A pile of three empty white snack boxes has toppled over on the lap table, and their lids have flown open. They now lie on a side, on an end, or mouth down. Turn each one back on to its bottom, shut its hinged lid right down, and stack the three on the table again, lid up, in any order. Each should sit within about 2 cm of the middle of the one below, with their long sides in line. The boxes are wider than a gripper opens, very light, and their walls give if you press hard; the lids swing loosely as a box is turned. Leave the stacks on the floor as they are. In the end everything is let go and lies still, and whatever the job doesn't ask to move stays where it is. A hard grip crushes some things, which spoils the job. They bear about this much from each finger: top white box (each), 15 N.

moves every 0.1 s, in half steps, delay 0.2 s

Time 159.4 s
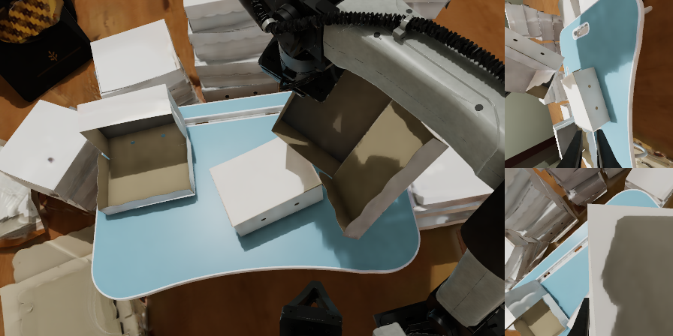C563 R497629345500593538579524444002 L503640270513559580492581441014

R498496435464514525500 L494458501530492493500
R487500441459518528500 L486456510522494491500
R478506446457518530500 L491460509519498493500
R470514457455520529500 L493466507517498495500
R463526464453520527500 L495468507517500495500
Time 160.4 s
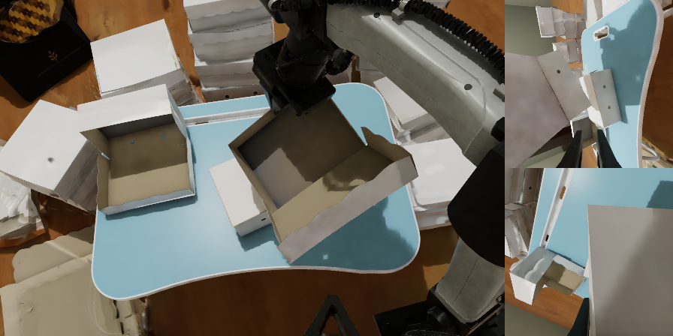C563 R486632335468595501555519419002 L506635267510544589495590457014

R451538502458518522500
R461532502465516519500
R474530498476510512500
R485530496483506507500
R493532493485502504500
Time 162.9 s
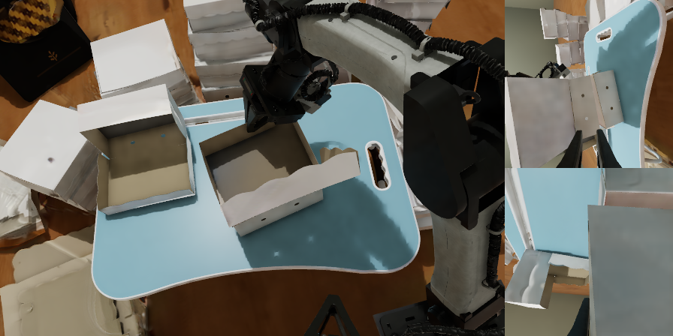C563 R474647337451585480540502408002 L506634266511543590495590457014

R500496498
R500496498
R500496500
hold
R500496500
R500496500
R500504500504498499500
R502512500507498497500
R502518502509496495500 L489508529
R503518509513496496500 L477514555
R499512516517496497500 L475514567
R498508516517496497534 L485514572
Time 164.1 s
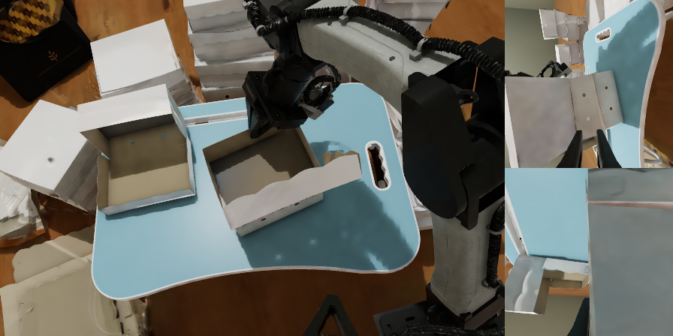C563 R476649335453585478540498408002 L505636268511543590494590457014

R496500515516496499534 L497520568503506496500
R496498515514496498519 L505520557502506498500
R496498514514496498500 L512480551503508496500
R496496512514496498500 L517438547503508492500
R494496511512496500500 L514436537503508492500
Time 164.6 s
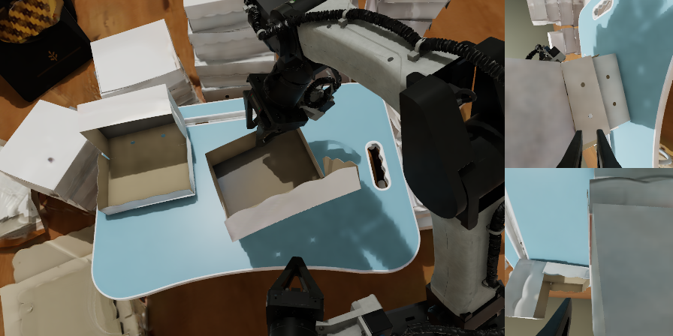C563 R476651335454586479540499408036 L496642282506544590492590456014

R516458517512496500500 L508422540503506494500
R539420522510496500500 L507410544501508496500
R558400527518490501500 L501396561501506494500
R571396525524484500500 L495390572501506494500
R577420510527478496500 L492414578496508497500
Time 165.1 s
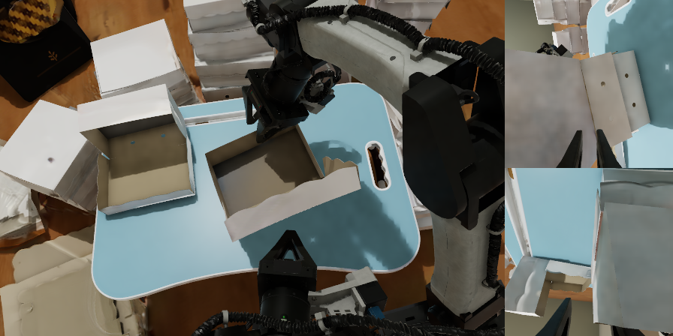C563 R478645339454587483543506410036 L493631290507544590494590456014

R573440501528472492500 L493432580492512499500
R555460499523476494500 L503446561492514497500
R554460504527474494500 L506456564492516497500
R557458509531474495500 L505466570490516496500
R551462508527478496500 L506472568490514496500
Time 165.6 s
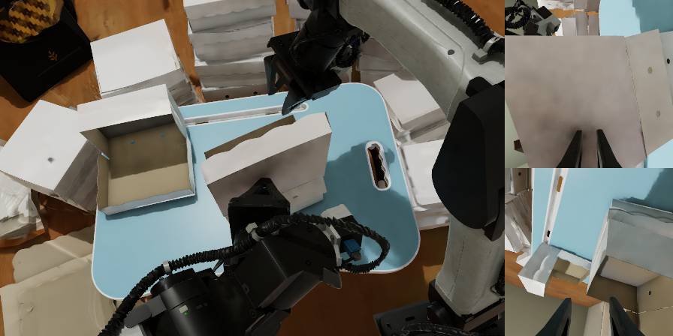C563 R488634341456590492554519418036 L487623304504550586494586450014

R553462508527476494500 L507488568490514496500
R550468506525476494500 L514498563490516496500
R549472508525476494500 L510500564493514495500
R538476506519484497500 L518486551499514494500
R526484502511490498500 L523480544502514490500
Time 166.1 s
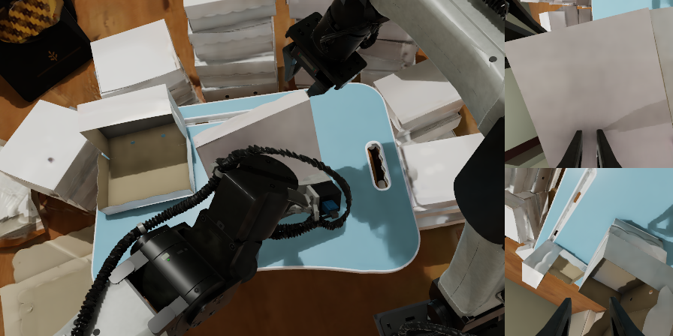C563 R496628342458591501565531430036 L481626314503560580492580441014

R516492499505494497500 L526478543504512490500
R512498498 L521480546504510490500
R512498500 L521482546506508491500
R512496500 L522478542507508491500
R510496502 L522474542509508491500
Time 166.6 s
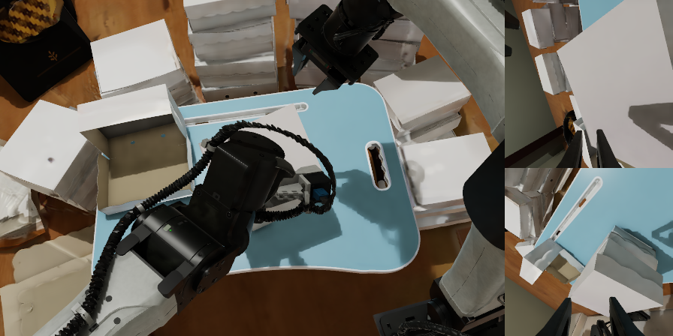C563 R498626343458591504569535437036 L480632318503566575490575434014

R508496501 L520472542509508491500
R504496501 L519472544509506491500
R500494502 L520472542509506491500
R500494502 L522468538510506489500
R500494502 L521464534512506490500
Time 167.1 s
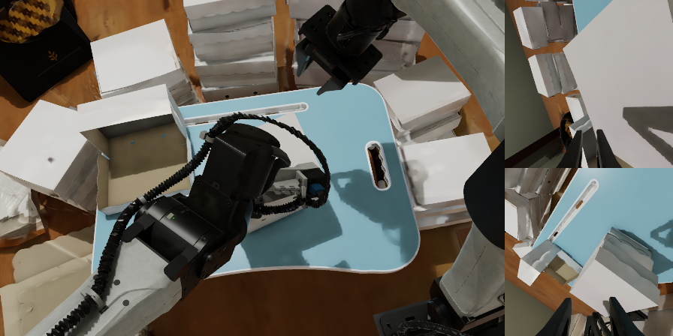C563 R500626342459591504569533436036 L479635320503568573490573432014

R500494502 L521462534512506490500
R500494502 L521462534513506492500
R500494502 L521462534513506492500
R498496502 L521462532513506492500
R498496502 L518466527511506492500
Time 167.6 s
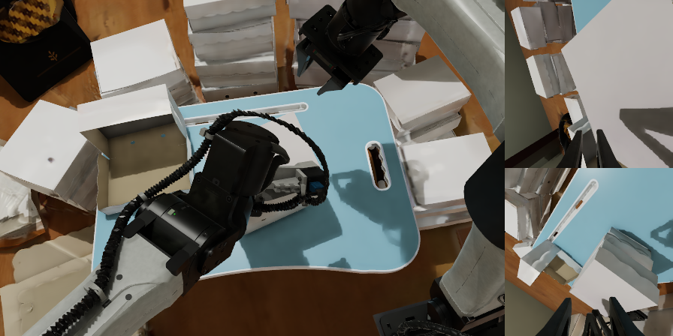C563 R500626342459591504569533436036 L480635321504568573490573432014

L513476518509504493500
L507490509
L504498503
hold
hold
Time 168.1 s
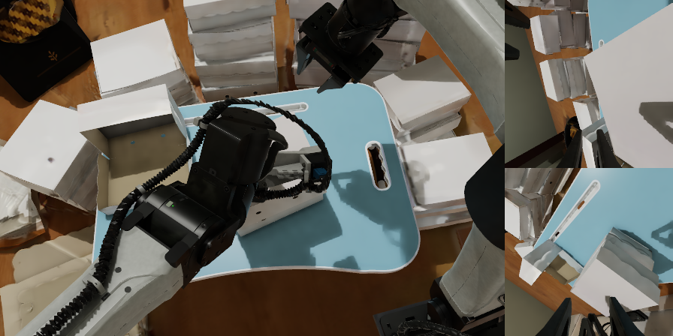C563 R500625343459591505569534436036 L482630325509564577491577437014

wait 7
L475504516505502497505
L452504535513506494505
L434506548520510491500
L431508540524516490509
L438494531528522488509
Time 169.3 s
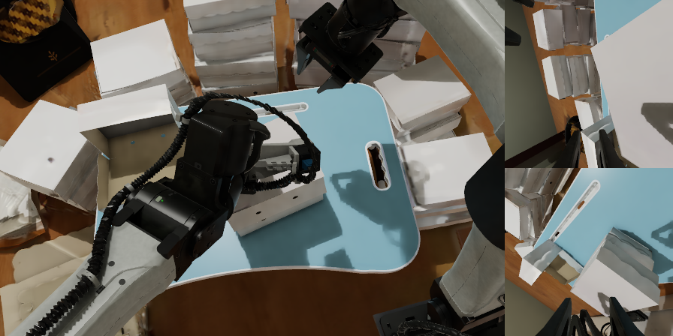C563 R500625343459591505569534436036 L476631329509562578494579438018

L445480526535526485505
L444472520539528486510
L444474511541530486510
L444474505543530486505
L448472498544530489500
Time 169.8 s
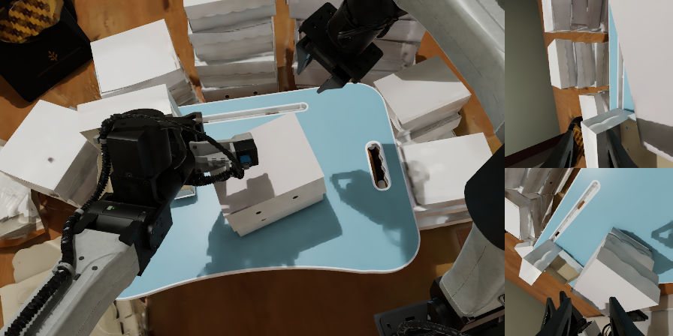C563 R500625343459591505569534436036 L458635336516552584498585447034

L450472494544532491500
L453480491542532492500
L451494490537534494500
L452502486537534496500
L452500484537534498500
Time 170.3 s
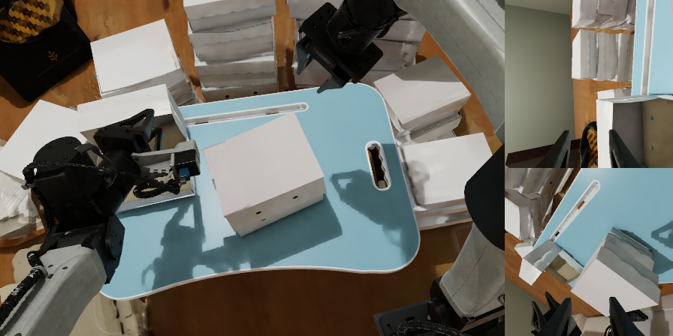C563 R500625343459591505569534436036 L440633337526531591502594467037

L455506487536534502500
L459512490534534503500
L464516494530532505500
L481498495525526506500
L488490500525522508500
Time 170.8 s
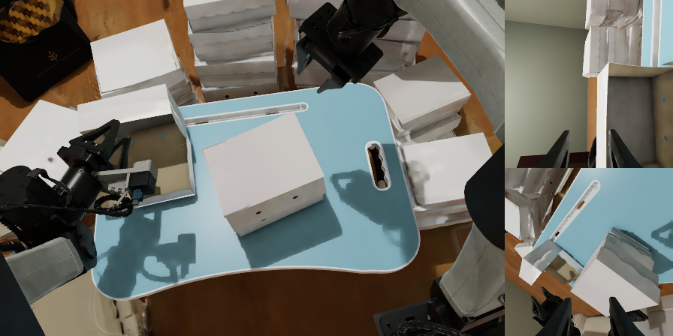C563 R500625343459591505569534436036 L424639337537516591503598482037

L492496499519518507500
L488514502512514502500
L488518500506510499500
L490514498504508499500
L494512499502508498500
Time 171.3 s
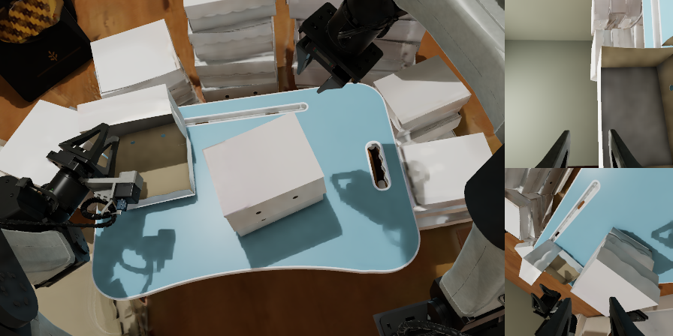C563 R500625343459591505569534436036 L418641338545506589498600494037

L492514499503506496500
L492516499501506496500
L492520497499506496500
L492516497499506496500
L496512497497504495500
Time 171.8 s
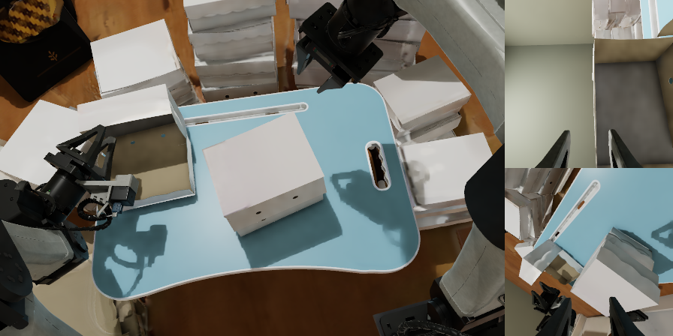C563 R500625343459591505569534436036 L416644339547503588496600498037

L501512496495502493500
L503510496495502493500
L503510496495502493500
L503512496493502493500
L503514496493502493500
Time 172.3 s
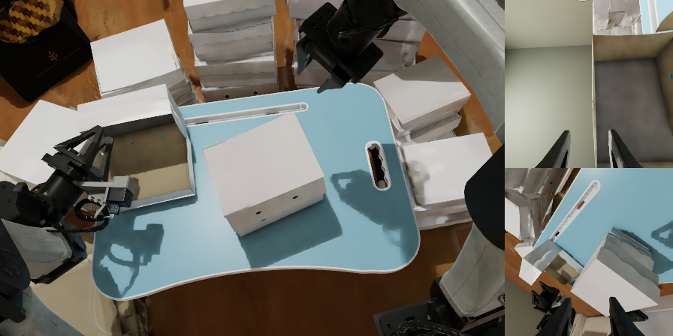C563 R500625343459591505569534436036 L415644339548502588495600501037

L503512496493502493500
L502512498493500495500
L500508498495500495500
L500506498
L500506498
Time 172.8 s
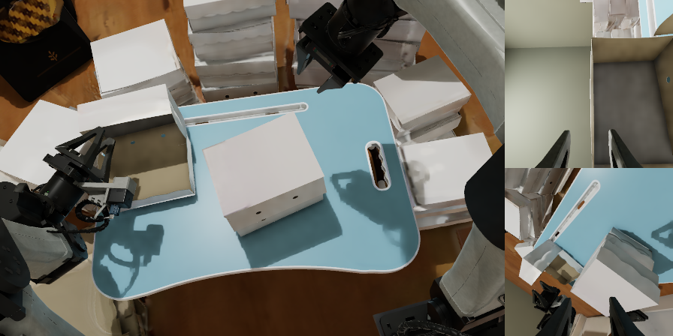C563 R500625343459591505569534436036 L415644339549502587497600499037

L500506498
L502506498
L502504498
hold
hold
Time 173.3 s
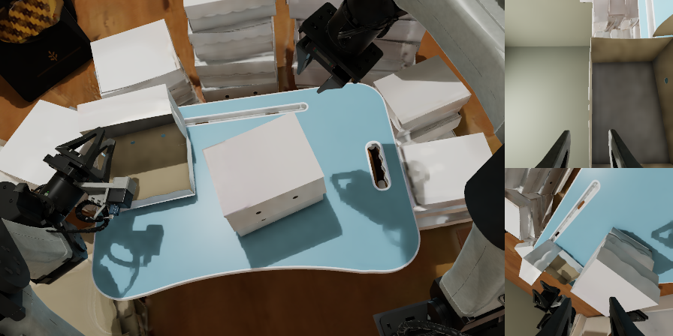C563 R500625343459591505569534436036 L415645339549503587498600498037

L515502523
L529500547500496500500
L536500564
L538494577502494502500
L524492569504492503500
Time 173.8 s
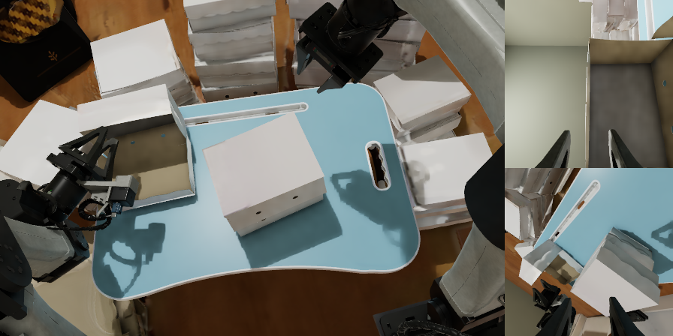C563 R500625343459591505569534436036 L419646342550504587499600496037

L513492559504490503500
L504494541504490503500
L500494528504492503500
L499492520506494503500
L499490518506496503500
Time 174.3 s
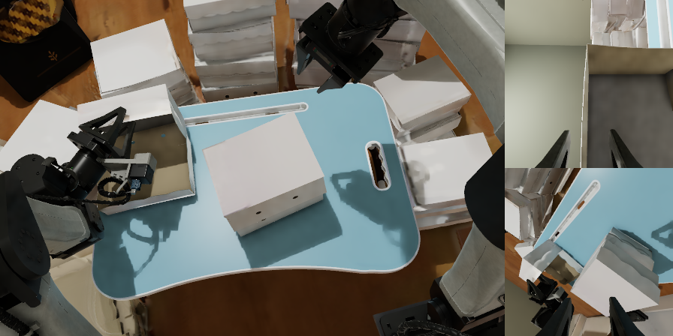C563 R500625343459591505569534436036 L422646350549504587500600495037

L499490516505498505469
L501486516507498505469
L502488512506498503486
L503502507
hold
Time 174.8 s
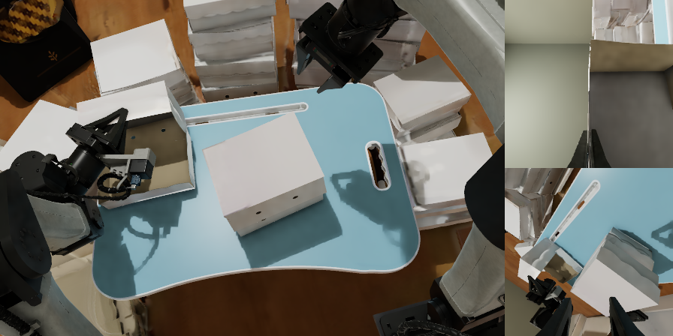C563 R500625343459591505569534436036 L422645352547503588499600497003

hold
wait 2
R485490479503496494500
R468478459507490491500
R453466438510486485500
R462462443510488489500
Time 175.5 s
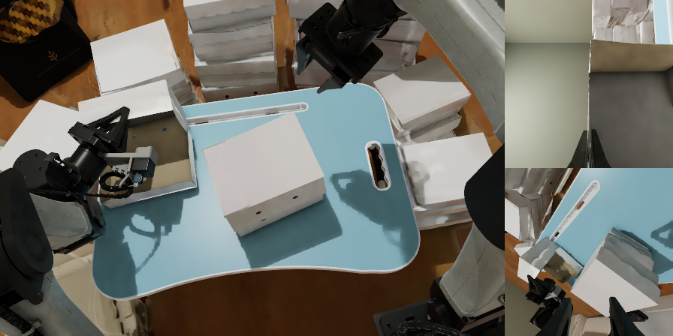C563 R498626341461592504571533437036 L422645352547503588499600497003

R473456441516490488494
R481456440518492487495
R477456430521488483500
R481466442516490486500
R490470450519492485495 L500470498
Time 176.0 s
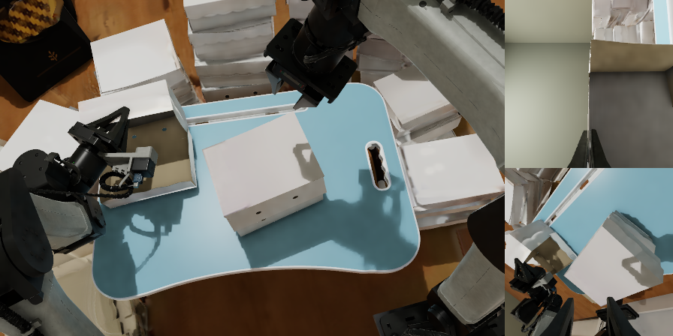C563 R489619329467594507580532449031 L422645352547503588499600497002

R498472451525492486495 L500440498
R493468442529488484500 L499412496
R496470437535484483495 L497386495492500499500
R505482442540486480500 L495370495486500498500
R512498465531492481500 L495400495486500498500
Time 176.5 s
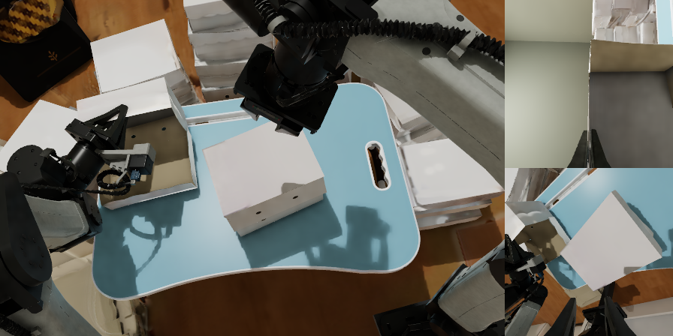C563 R484613316472595517587532463025 L422639352547505588500600494002

R515510482535492481495 L495424493473498494500
R515518492542490480495 L493448491459498490500
R514532490548484477492 L492438489450496486500
R509532493552482480494 L492418485450498486500
R512536500554480480495 L495420479448498486500
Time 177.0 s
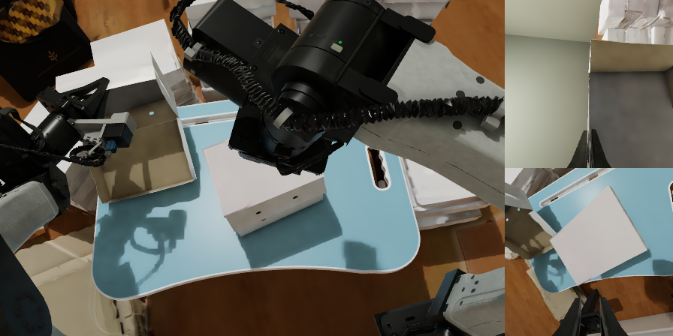C563 R486616306483593531595525479016 L420624355546517587504598479002

R514542502554476480500 L498432471442496483500
R515542492554472480500 L510452463438496482500
R515540484554470480500 L519460456438496480500
R513530470551466484500 L540480454436498480500
R514522462549464485500 L552502452435498478500
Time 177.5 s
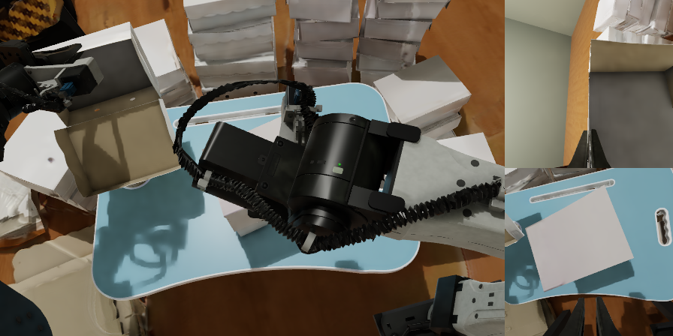C563 R490627301489587549599513498011 L418607357544535582510589456002

R515510454546462491500 L578526452433500475500
R516500448544460493500 L593536448433498475500
R516492450539462498500 L598536447439496476500
R519486456534468501500 L595532448445494479500
R523488467530476501500 L582526452452494480500
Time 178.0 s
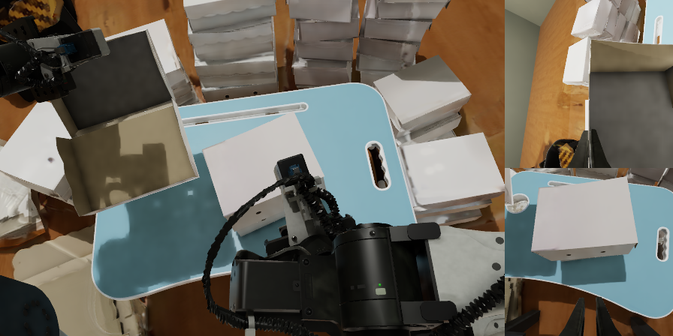C563 R492632286476574563594502533011 L430607352548559565518566427002

R525484472528478502500 L580518454458492481500
R529484472526476502500 L580512456460492482500
R529484472526476504500 L582510458464492484500
R530480474523476506500 L586510455462492484500
R530478476523474508500 L586512455462492482500
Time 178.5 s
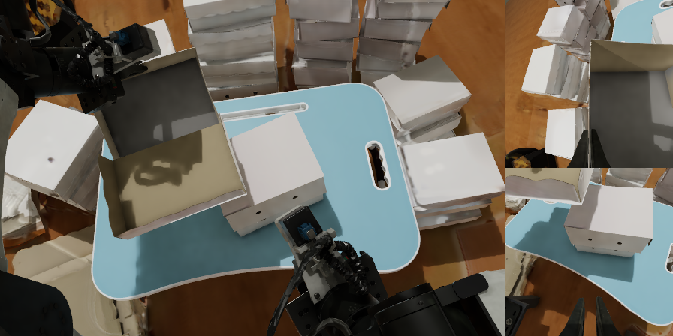C563 R494630276461567563586502552011 L445613347550570551523546414002

R529476480523476508500 L582512456462492482500
R529474484523476510500 L582514456460492482500
R528474486523476510500 L584518457458492483500
R526472488520476511500 L582520458458492483500
R520478501517486511500 L579520460462492484500
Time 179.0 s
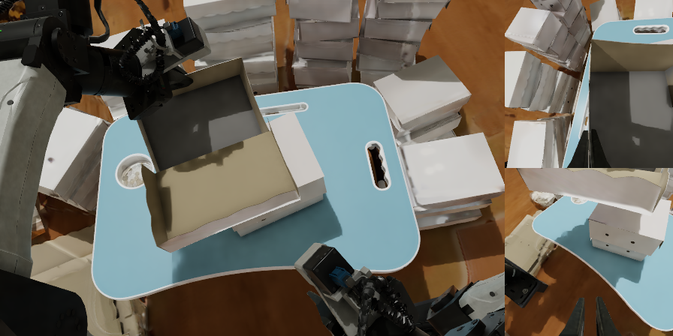C563 R498625266444561556572503569011 L461618342554576537527527407002

R512484514515496508500 L568514464466492485500
R505488519513502506500 L558510467470492485500
R503490517513500506500 L549512469472492487500
R502490514513500506500 L530506474477494490500
R502490514514500504500 L520510479483496491500
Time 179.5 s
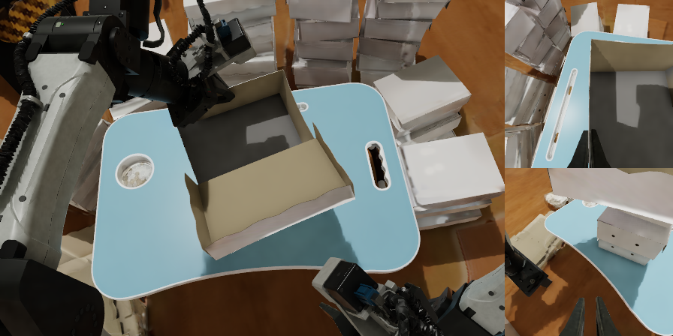C563 R500623264438558553566503575011 L476623338557578524530506405002

R502494512512500504500 L511514481487496492500
R501498508508500501500 L511516481489498492500
R501502504 L511522481491500493500
L513518484493500493500
L514516486495500493500
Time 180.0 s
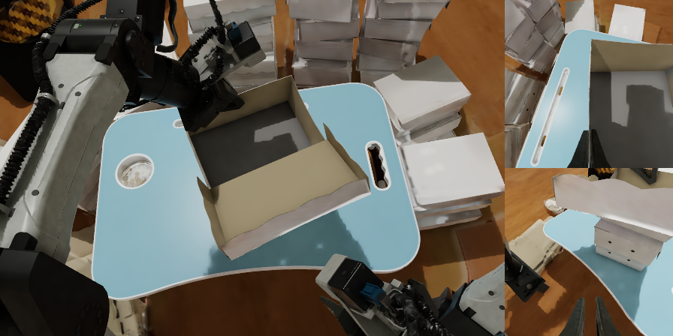C563 R500622265436553555566501575011 L477626337557579520533501405002

L514512488497502493500
L512510488497502493500
L510504487497502493500
L510504485497502493500
L510502485497502493500
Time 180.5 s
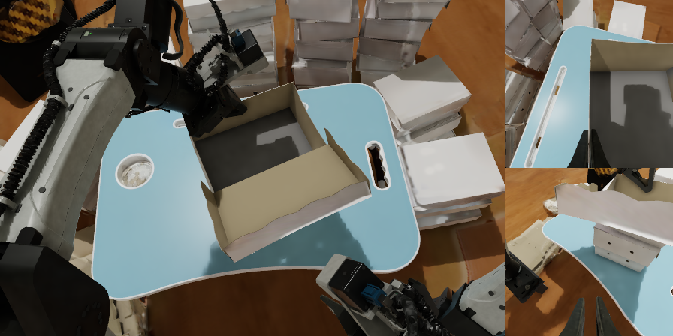C563 R500622266436553556566500575011 L478629337557579520533499406002

L510502485497502493500
L510500485497502493500
L510500485497502493500
L508498485497502493500
L506494489
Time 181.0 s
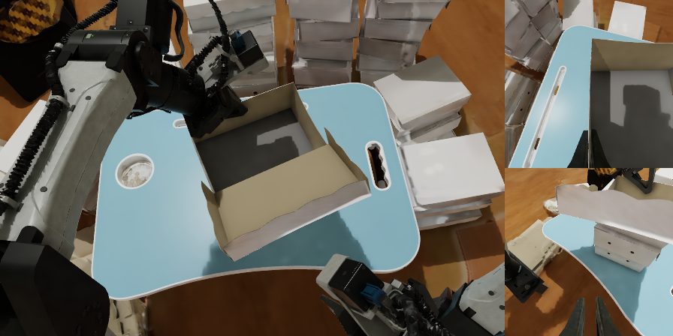C563 R500622266436553556566500575011 L478630337558579519533498406003

L506490491
L503488492
L503488492
L503490494
L501490494
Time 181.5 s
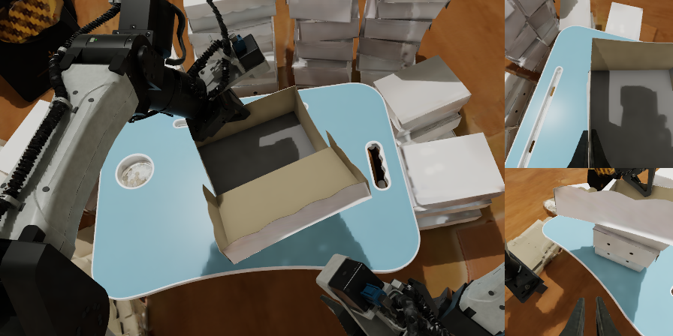C563 R500622266436553556566500575011 L479631336559578518533497406003

L501490496
L501492496
L500496498
hold
hold
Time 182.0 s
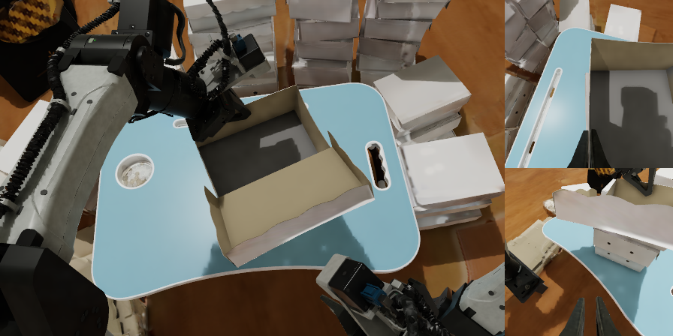C563 R500622266436553556566500575011 L479630336560578518533497406003

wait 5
R490508527 L500508502498504498500
R477514555 L500518502497506493500
R472514564 L499522504495508491500
R459512552502490502500 L499524504495508493500
R445514542506480503500 L497526506494504497500
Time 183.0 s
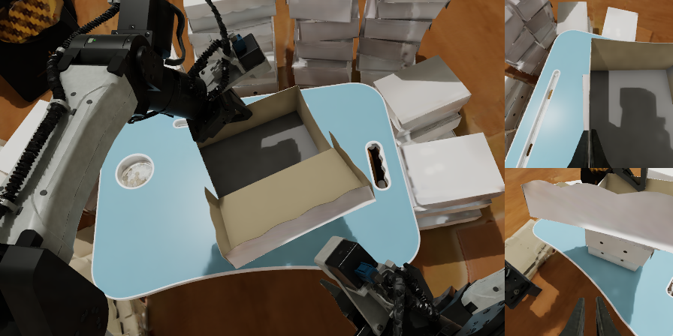C563 R501625273441555559571501571011 L480630335562577517531496405003

R445514528506480503500 L493528507494502499500
R444466524505476509500 L491530509494502501534
R441424517502476512500 L491530509494502501534
R451422513502482514500 L491530509494500501518
R451402513501482516500 L490528511
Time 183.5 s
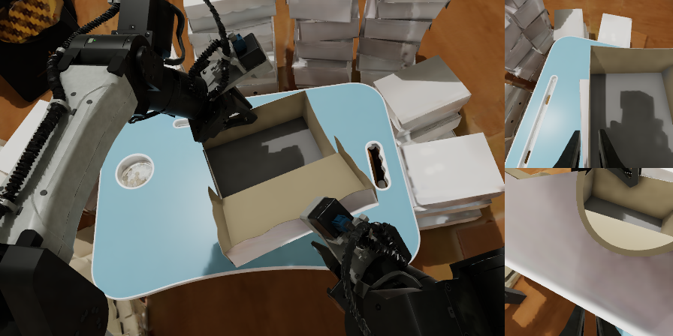C563 R499631285444557560571496570011 L481629334565575516528495404027

R453396515502482514500 L495522507
R460402520502488514500 L497514504
R457400532504488515500 L475474492
R455402541504488515500 L450442484
R450404559504490513500 L428428483502494502500
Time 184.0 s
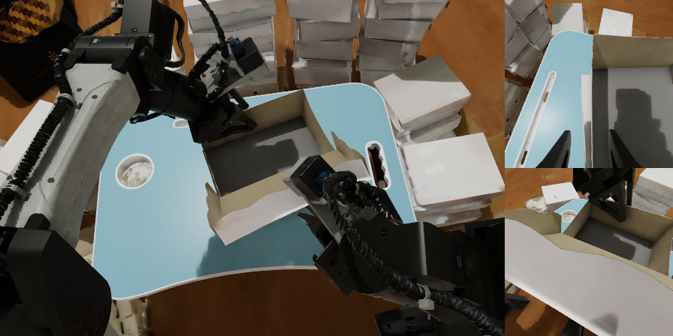C563 R495620290442557558569497572011 L480633335564575513528493404036

R446406562504486513500 L419424485504492501500
R446420546506482515500 L438444480502494500500
R446432548506482515500 L438456482502490500500
R443442552506482515500 L435464490504484501500
R446440558508486515500 L432466495506482501500
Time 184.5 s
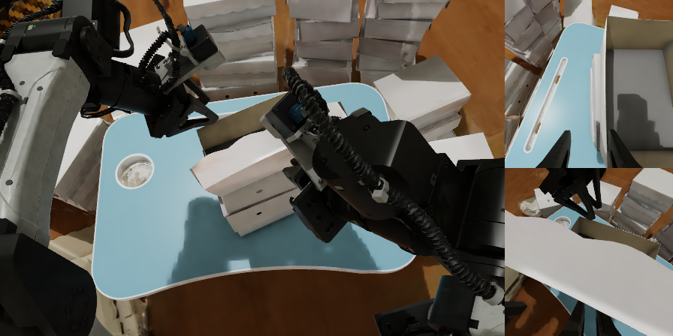C563 R490613302446563556570497571011 L464625335563576516535491407036

R446448562509486518500 L425466498508480501500
R446456560511486518500 L427464499508480501500
R448460561511486518500 L432464497508480501500
R452452545513488518500 L456464495508486501500
R455452540515488519500 L466464497508488501500
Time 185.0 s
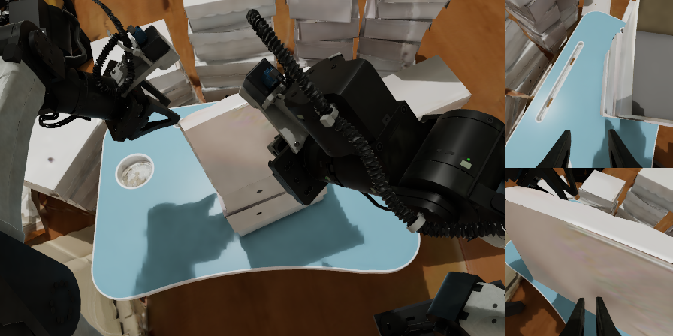C563 R486617312448568552570498572011 L447626336559577525549490413036

R460450536517490521500 L472464498508490501500
R462454538517492519500 L468464497508490501500
R464460537515492519500 L470464499508490501500
R466464533514492516500 L476464500508492501500
R471466532514494516500 L484466499508494501500
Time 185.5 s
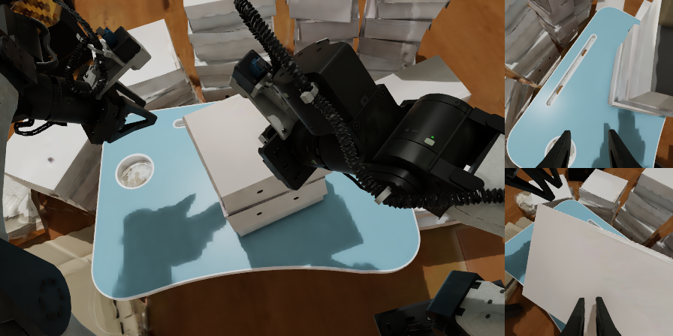C563 R483618316447568551568499573011 L440626337557577529555490417036

R471468530512494514500 L486468500508494501500
R471472530512494514500 L484470499508494501500
R473474530512494514500 L484470499508494501500
R475472528512494514500 L486470500508494501500
R476470525512494514500 L494470501508496501500
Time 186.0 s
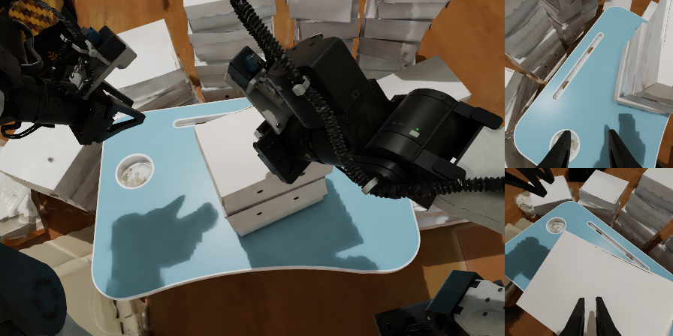C563 R482619319447568551568499573011 L436625337556576532558491419036

R477472521512494512500 L498470502508498501500
R479472519512494512500 L502470500508498501500
R479470519512494512500 L502470500508498501500
R479470519512494512500 L502470500508498501500
R479472519510494512500 L502470500508498501500
R481472517510494512500 L502472500508500501500
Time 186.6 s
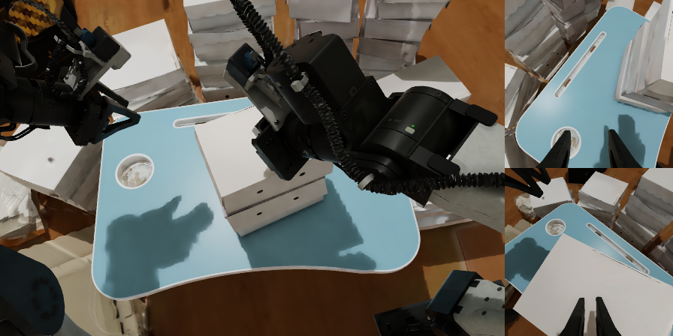C563 R482619319446567551568499573011 L435625337556576532559491420036

R486476514509496509500 L500474500506500501500
R489478508507498509500 L500478498
R493484505503498505500 L503486496
R498490502 L501494494
R500494502 L501500496
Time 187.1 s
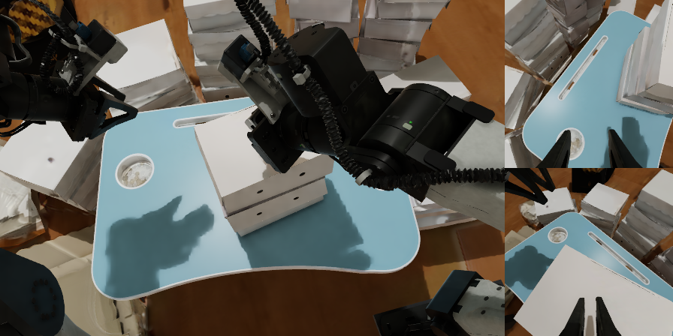C563 R479617321442562552566499575011 L435622338556575535559494420036

R500494500
R500494500
R500494500
R500494500
R500496500 L500504502
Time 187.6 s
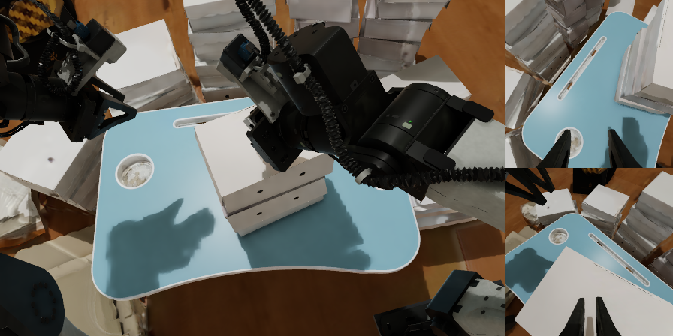C563 R479616322441562552566499575011 L435621337556575535559494420036

L500504502
L500504502
R502504498 L500504502
R502504498 L500504502
R519478485500502500514 L500504502
R533454473500502500514 L500504502
